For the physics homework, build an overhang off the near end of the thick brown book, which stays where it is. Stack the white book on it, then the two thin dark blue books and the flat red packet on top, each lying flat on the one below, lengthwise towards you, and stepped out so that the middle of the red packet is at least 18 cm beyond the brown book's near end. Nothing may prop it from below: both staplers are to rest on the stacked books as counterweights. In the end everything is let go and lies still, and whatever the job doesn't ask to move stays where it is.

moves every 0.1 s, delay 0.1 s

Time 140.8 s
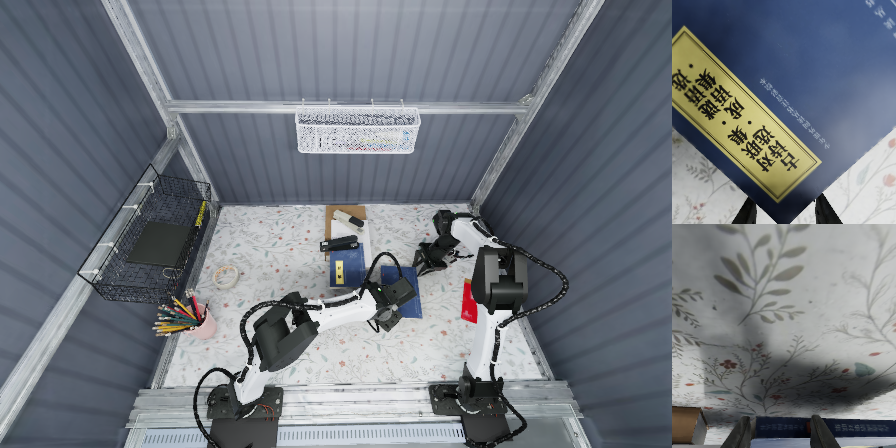C551 R569719372460591487526498403033 L536720333523595522567501425035

R484485475490498505500 L526456528513498483500
R484485475490498505500 L526456528513498483500
R483478471489499505500 L525450528513498483500
R481471468487499505500 L524443529513498483500
R476459466486499505500 L519433530513498484500
R477462467486499506500 L519436530513498484500
R473457464485499506500 L515433531513498484500
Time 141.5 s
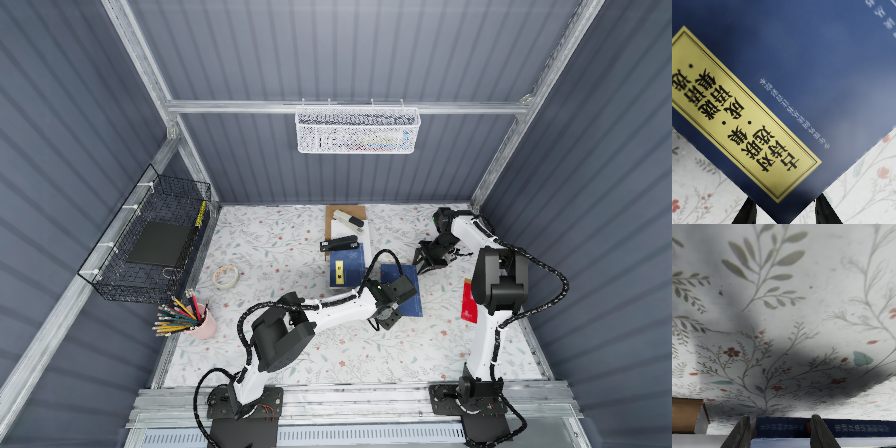C551 R568715372460591487526498403033 L536716333523595522567502426035

R461464466482500505500 L503438530513499484500
R449469469479500505500 L491441530512499485500
R454477467479500505500 L495449529512499485500
R451488467479500505500 L496457529512500483500
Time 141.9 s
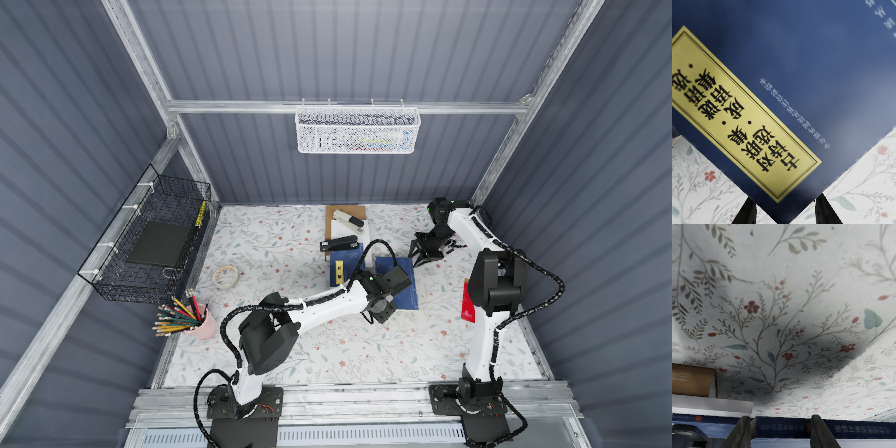C551 R561705374460591489527500404033 L529707335522595524568502427035

R451496467478500505500 L499462531514501482500
R452496470480500506500 L501464532515501481500
R446494473482499506500 L498462536516500481500
R445493473483499505500 L498462538517501480500
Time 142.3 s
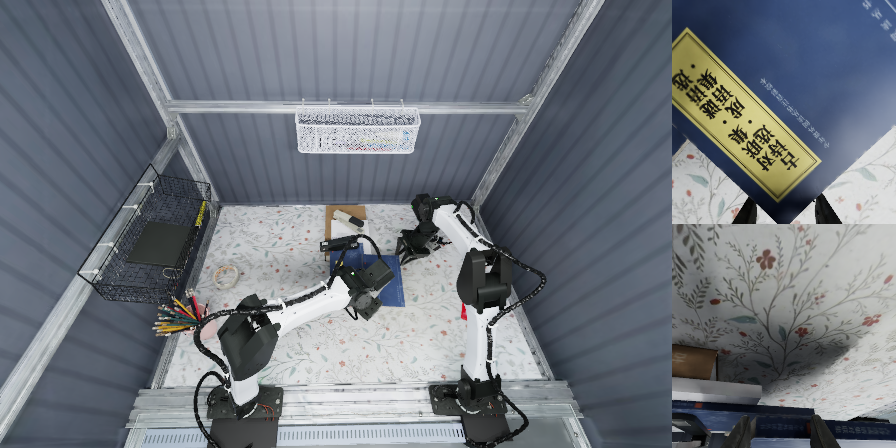C551 R551705375460591486528498404033 L519705336522595522568502427035

R450494473483499505500 L504463538517501480500
R447496471483498505500 L500464537518501481500
R447497469482498504500 L501465537518501481500
R449497469482498504500 L502465536518501481500
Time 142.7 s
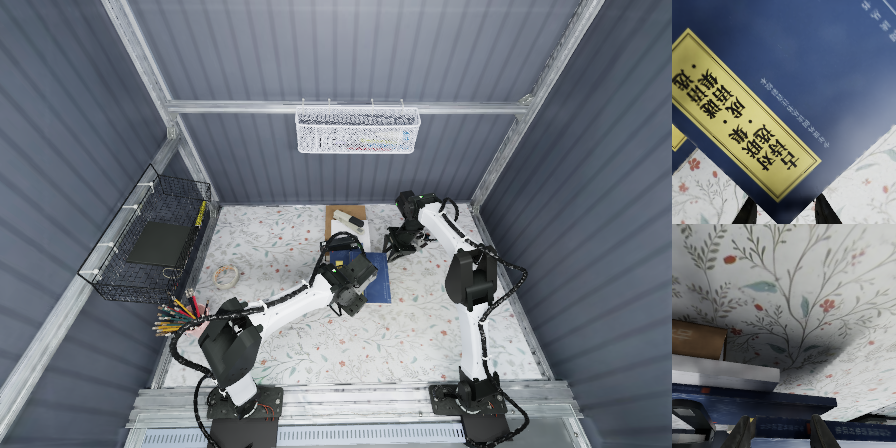C551 R540705378461591486529498404033 L509704338522595523569501428035

R452498467483498504500 L504466536518502482500
R458498466482498504500 L510466536518502482500
R461497465482497504500 L513467535518502482500
R463497465483497504500 L515467536519502482500
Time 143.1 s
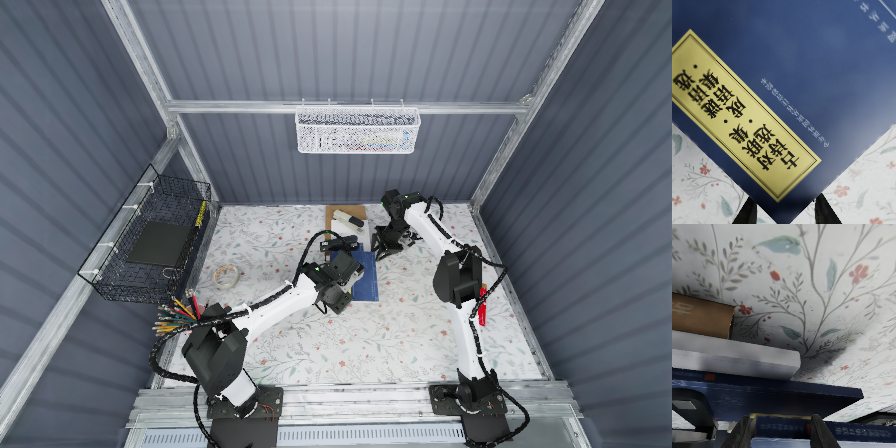C551 R531705380461591486530498405033 L500704340522595523570501428034

R468497463483497504500 L519468534518502482500
R471496464484497504500 L522467534518502482500
R472496465484496505500 L523467535519501482500
R471497466485496505500 L522468535519501483500
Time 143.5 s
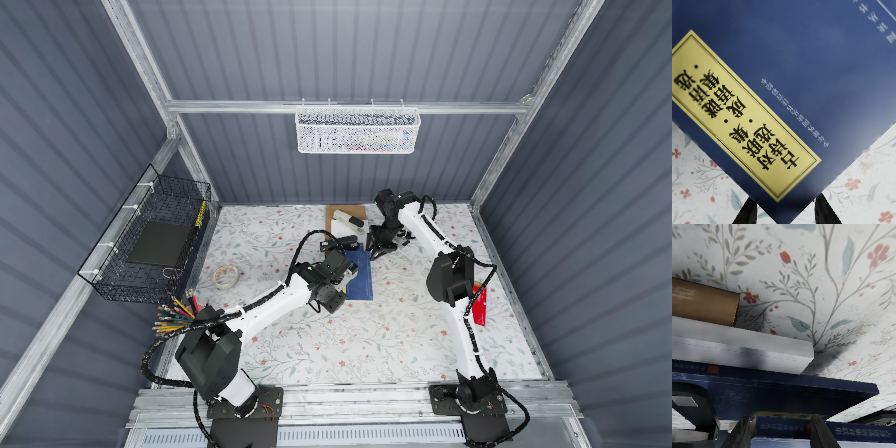C551 R527705380461591485530497405033 L496704340522595523570501429034

R470497465485495505500 L521468534518500483500
R469497466486495505500 L520468534518500483500
R471497465486495505500 L522468534518500483500
R474497464485496505500 L524468533518500483500
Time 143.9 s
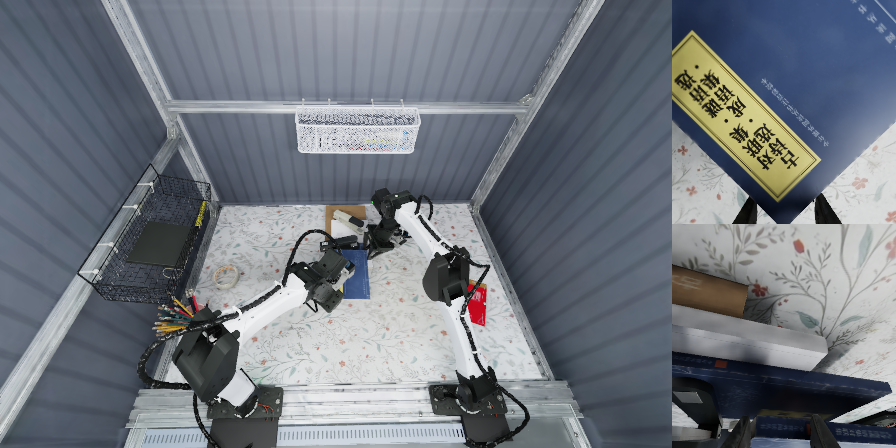C551 R524706381461591486531498405033 L494704341522594524571502429034

R477496463485496505500 L527468533518501483500
R477496463485496505500 L527468533518501483500
R477496464485496505500 L527468533518501483500
R477496464485496505500 L527468533518501483500
R477496464485496505500 L527468533518501483500
R477496463485496505500 L527468533518501483500
R477496463485496505500 L527468533518501483500
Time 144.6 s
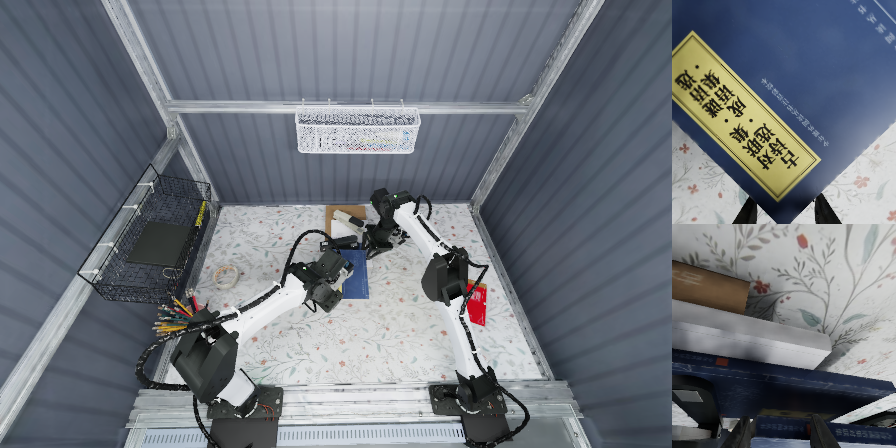C551 R524706381461591486531498405033 L494704341522594524571501429034

R477501465486495505500 L529473533518499483500
R477506467487494506500 L532479534517498483500
R476506468489493507500 L534490534517498483500
R476505470491493508500 L535498534516498484500
R476498470492493508500 L534498534516498485505
R476490470493493508500 L532495535516499486500
